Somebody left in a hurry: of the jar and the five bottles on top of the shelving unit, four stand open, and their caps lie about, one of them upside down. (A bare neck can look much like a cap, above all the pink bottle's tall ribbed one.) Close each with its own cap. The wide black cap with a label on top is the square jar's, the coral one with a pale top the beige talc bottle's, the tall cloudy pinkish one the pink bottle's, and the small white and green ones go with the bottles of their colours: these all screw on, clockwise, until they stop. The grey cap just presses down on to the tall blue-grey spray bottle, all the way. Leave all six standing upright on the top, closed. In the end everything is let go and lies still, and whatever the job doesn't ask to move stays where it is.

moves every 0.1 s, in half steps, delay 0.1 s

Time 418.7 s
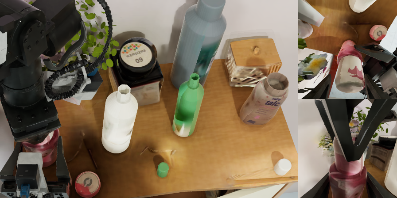C559 R467672330497481598600501504061 L464660329496600499543501410062

L506498502
hold
hold
hold
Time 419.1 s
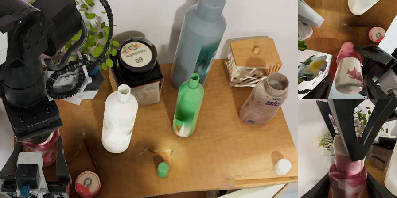C559 R467672330497481598600501504061 L465660329497600499544500410062

hold
L504496501501502498495
L509494501499502497495
L509494501499502497491
L506494502499500497491
L503498499498500499491
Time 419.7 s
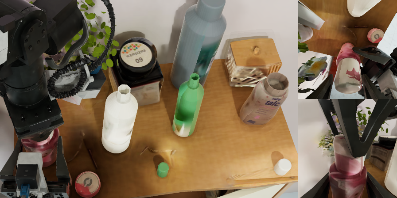C559 R467672330497481598600501504061 L466660329499600499543500410053

L500498500500500500491
L497500501499528502491
L497502501499556502491
L497504501498582503495
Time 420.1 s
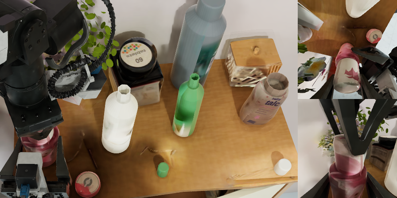C559 R467672331498481598600500503061 L466660329500600499542499409046

L494504498497602505495
R491500499502492501490 L488504497497612508495
R489500498502490501490 L483504496498614511506
R488500497503490499490 L482504495498596511500
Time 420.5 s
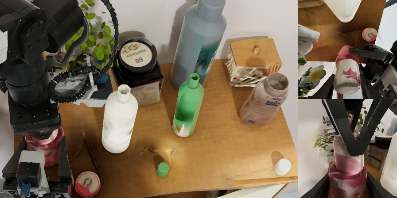C559 R468672331501482598600501499061 L468660329503600499516498401047

R488500497502490497490 L482506495498572511500
R491500499501494496490 L485506497498548511500
R491500499501494496490 L485506497498540511500
R491500499 L485506497498534511500
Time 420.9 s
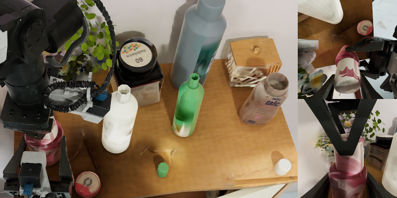C559 R468672331499481598600502501061 L467660329502600499493499400046

R491500499 L486506496498532511500
R494500498 L488504497496530509500
R494498498 L488504497497526508500
R497498498 L491504496497524508500
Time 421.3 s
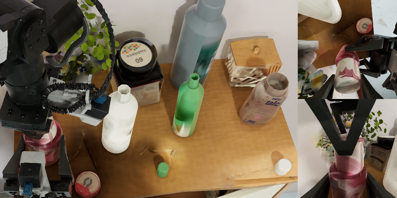C559 R468672331498481598600500502061 L467660330501600499489499401047

R497500498 L492504494498522506500
L492504494497518505500
L493504496498514503500
L496504495498510503500
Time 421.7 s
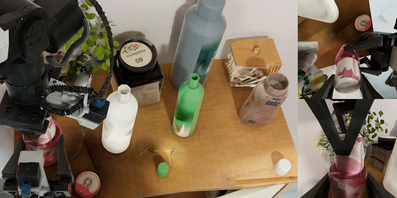C559 R467672331497481598600499503061 L466660330499600499482499402047

L496504495498504503500
L496504495
L499504494
L501504496497494498500
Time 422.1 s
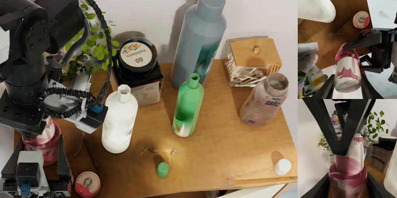C559 R467672331496481598600499504061 L466660330497600499476499403047

L503504495497492498500
L503504495497492498500
L503504495497492498500
L503504495497492498500
R504500498 L503504495497492498500
R503500499501504503515 L503504495497492498518
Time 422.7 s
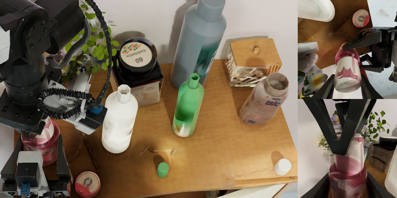C559 R467672331496481598600499504061 L465660330496600500476499403047

R503500499501504503515 L502502497497492498518
R506498499499504502512 L504502498499492497511
R516494506502508501500 L506494506503494495500
R523492494499512502500 L506492509506496494500
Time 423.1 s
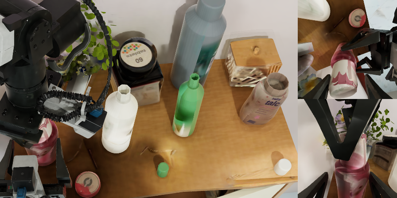C559 R464673329493482598600500507074 L465661328495600495477494403064

R525490473493514503500 L505492511506498494500
R523486448489512502500 L498472499503494499500
R514468428488510504500 L489452488498490503500
R517434417490504508500 L518430498510458499500
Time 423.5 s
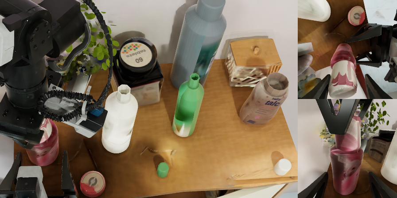C559 R467679324495488599600495505074 L465661328496600494479493402064

R527418420491500511500 L547414509524430497500
R583424437488502504500 L578428494529410493500
R628434455486506500500 L592444477530400491500
R662450466484506494500 L594460459524396485500
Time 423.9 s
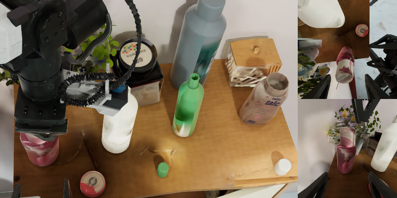C559 R473674310489496599599491510074 L475651326499600502506502400064

R672458475483504493500 L598462454524394478500
R674456488485502497500 L615474461521412476500
R670450498484498502500 L634484464517432475500
R659452500486494510500 L649522500506464484500
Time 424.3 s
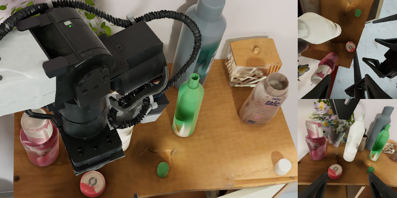C559 R502670304491509599598482511074 L491648314503600508545505411064

R652458495486490517500 L652566531495486497500
R643464506490486522500 L638606556489500502500
R639466518495484526500 L624620563489506502500
R627464529502490526500 L592608554494508498500
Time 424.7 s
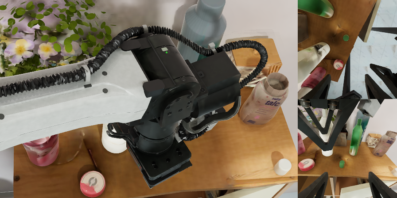C559 R531666304489518598598487513074 L513660315501600503551502414064

R611462528508494524500 L568594550499506494500
R573460520513496521500 L530568534501506496500
R550460512514498514500 L511548524501504498500
R520460506515496510500 L502530518
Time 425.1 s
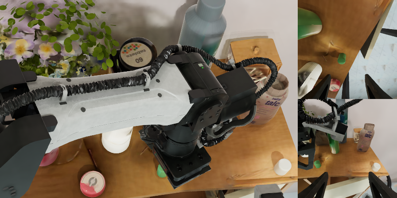C559 R552667308492521597599496509074 L521675320501600498550498414064

R507458504516496508500 L498522513
R501458506516498508500 L499518512
R504460505516500506500 L499518512
R507462504516502506500 L498516513
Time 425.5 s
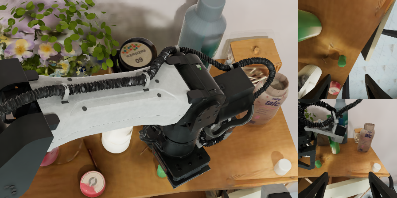C559 R552666308488521597599498512074 L522676320502600498550497414064

R508462506516504506500 L498516513
R507466504514504504500 L498514511
R505476503509502501500 L497510508
R504488501 L499504504
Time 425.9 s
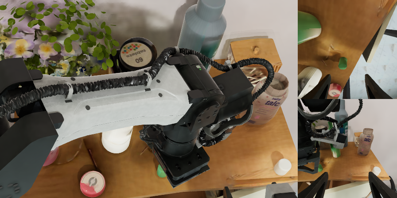C559 R553663309488516598599500512074 L522678321501600498549497413064

R504498501 L498500503
R501506498
R500506500
R500506500
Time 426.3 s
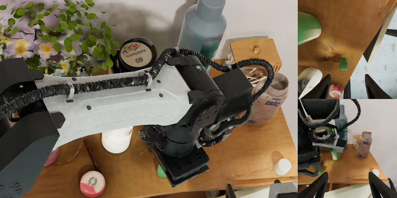C559 R553661309488513598599500512074 L522678321501600498549498413064

R500506500
R500506500
R500506500
R500506500
R500506500
R500504500
hold
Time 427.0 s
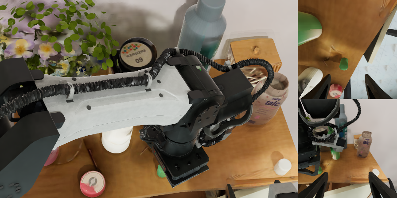C559 R553661309488514598599500512074 L522678321501600499549498413064

hold
hold
hold
hold
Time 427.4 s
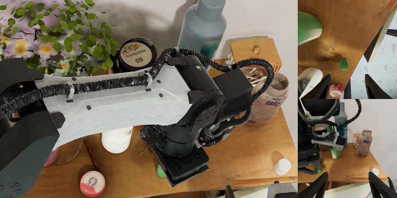C559 R553662309488515598599499512074 L522678321501600499549498413064

hold
L503514509502500497486
L506528516504502493486
L503542517503500495492
L502546516
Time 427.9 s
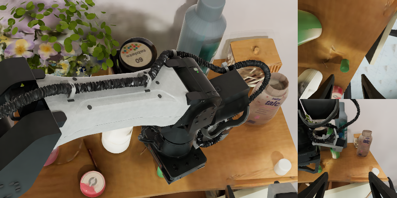C559 R553662309488515598599499512074 L521681322501600499549498413050

L502540508501502498500
L499538502500502500500
L502522501
L503512502
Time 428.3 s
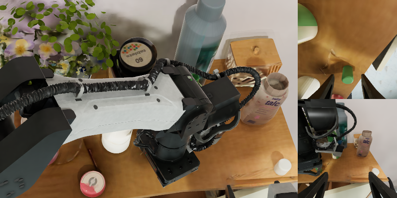C559 R553662309488515598599499512074 L519687323500600498550498413050

L505504503
L508502503
L503502502
L503502502
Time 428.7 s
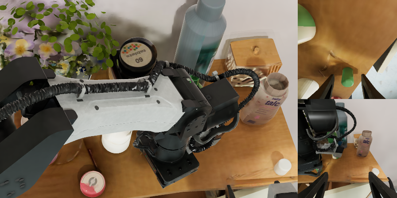C559 R553662309488515598599499512074 L520688323501600499550498413050

hold
hold
hold
hold
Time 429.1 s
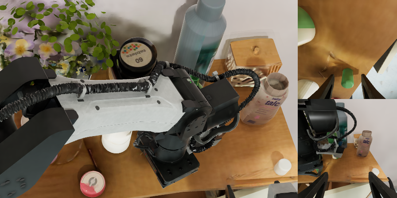C559 R553662309488515598599499512074 L520688323501600499549498413050

hold
hold
R500500500502500501490 L500498500500500500460
R500500500502500501490 L500500500500500500460
R500500500502500501494 L500498500500500500475
